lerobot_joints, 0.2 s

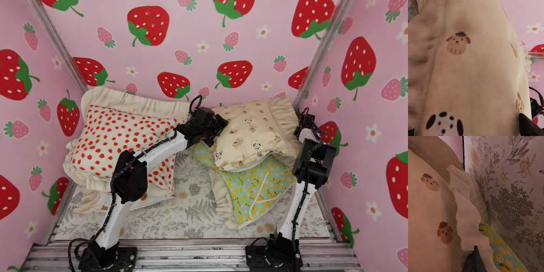R joints -23 135 104 -29 -64 52, 538 -373 105, 56 74 -37, -48 -8 -87, 0. L joints -41 133 119 -21 5 -78, 479 -130 179, 56 -59 -57, 28 -52 81, 94. Camera -123 -48 876, 63 0 -78, -1 -100 0
{"right_j1.pos": -22.7, "right_j2.pos": 135.1, "right_j3.pos": 103.5, "right_j4.pos": -28.6, "right_j5.pos": -64.2, "right_j6.pos": 51.7, "right_grip.pos": 0, "left_j1.pos": -41.1, "left_j2.pos": 133.1, "left_j3.pos": 118.6, "left_j4.pos": -21.0, "left_j5.pos": 4.7, "left_j6.pos": -78.3, "left_grip.pos": 99}

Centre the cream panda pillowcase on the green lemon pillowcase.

{"right_j1.pos": -22.8, "right_j2.pos": 131.6, "right_j3.pos": 103.7, "right_j4.pos": -29.5, "right_j5.pos": -64.4, "right_j6.pos": 50.6, "right_grip.pos": 0, "left_j1.pos": -41.9, "left_j2.pos": 131.2, "left_j3.pos": 118.0, "left_j4.pos": -17.1, "left_j5.pos": 4.0, "left_j6.pos": -79.0, "left_grip.pos": 98}
